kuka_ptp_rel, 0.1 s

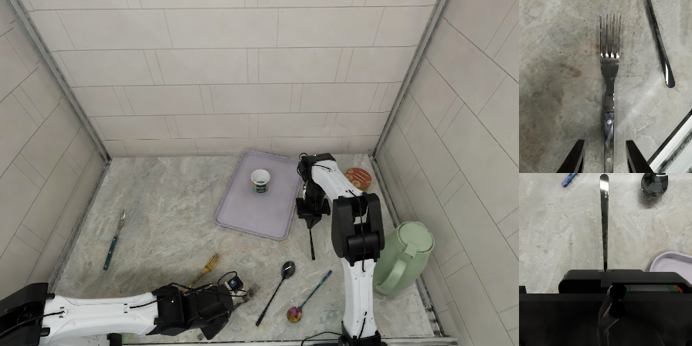R joints 8 125 104 -81 -4 10, 366 -236 66, -22 2 -97, 3 100 1, 4. L joints -73 78 38 -26 -11 -20, 110 38 48, 27 -32 -91, -78 -63 -1, 36. Camera -110 -64 889, 65 -1 -76, -2 -100 0

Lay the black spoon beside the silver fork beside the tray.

R: PTP_REL {A1 -0.02, A2 -0.18, A3 -0.24, A4 0.17, A5 0.00, A6 0.00}
R: GRIP(0.0)
L: PTP_REL {A1 0.02, A2 0.01, A3 0.03, A4 -0.06, A5 0.04, A6 0.21}
L: GRIP(36.8)
